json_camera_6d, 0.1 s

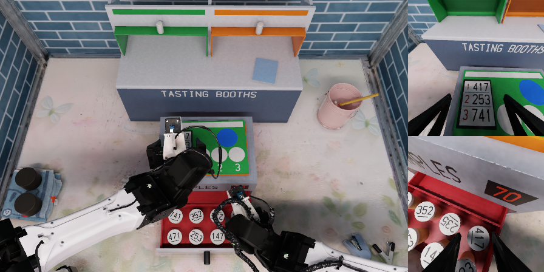R 86 205 803, -27 -17 95, 91 -38 19, 53. L -62 17 775, -2 -55 83, 100 -4 -1, 89. Camera 867, -1 -45 -89
{"right": {"position": [0.086, 0.205, 0.803], "rotation": [-0.325, -0.910, -0.257, 0.906, -0.378, 0.193], "gripper": 0.053}, "left": {"position": [-0.062, 0.017, 0.775], "rotation": [-0.034, -0.833, -0.553, 0.999, -0.037, -0.006], "gripper": 0.089}}

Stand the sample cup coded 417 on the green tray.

{"right": {"position": [0.088, 0.209, 0.809], "rotation": [-0.322, -0.911, -0.256, 0.909, -0.373, 0.184], "gripper": 0.053}, "left": {"position": [-0.062, 0.017, 0.775], "rotation": [-0.036, -0.832, -0.554, 0.999, -0.038, -0.007], "gripper": 0.090}}
